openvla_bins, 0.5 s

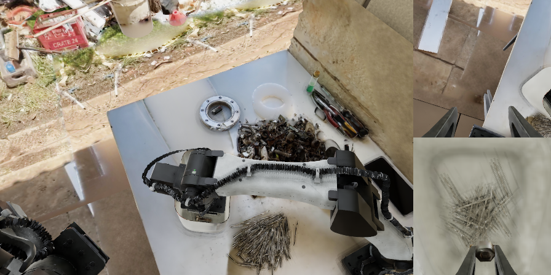R -3 175 664, 4 43 90, 99 9 -9, 22. L -206 178 365, -34 18 92, 68 -63 37, 60. Camera 713, 0 -51 -86

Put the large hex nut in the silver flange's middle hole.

124 91 68 136 97 145 0 128 128 128 128 128 128 163
